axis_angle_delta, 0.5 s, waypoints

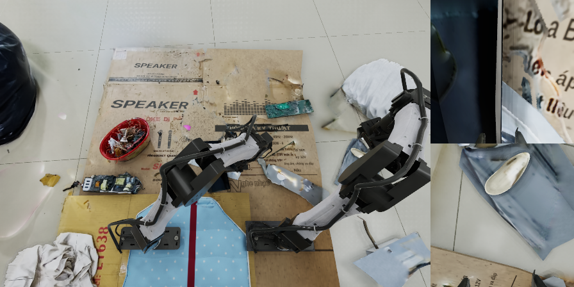R 297 -511 146, 3 -12 -99, -95 -30 1, 45. L 254 -34 21, 6 36 -93, 15 -93 -35, 20. Camera -1 -2 834, 40 1 -92, 0 -100 -1

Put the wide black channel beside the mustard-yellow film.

right gripper: 4.5
left position: 0.0 0.0 0.0; rotation: 0.08 -0.24 0.97 0.5; gripper: 0.0
